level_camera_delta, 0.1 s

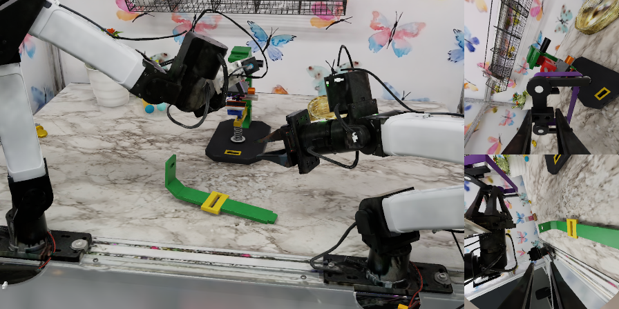R 54 463 871, -83 37 41, 25 92 -31, 23. L -45 408 1053, 16 24 96, 40 87 -28, 30. Camera 617, 0 48 88, 100 0 0

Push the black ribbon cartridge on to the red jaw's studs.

R500500500500500500501 L524492509507511520489
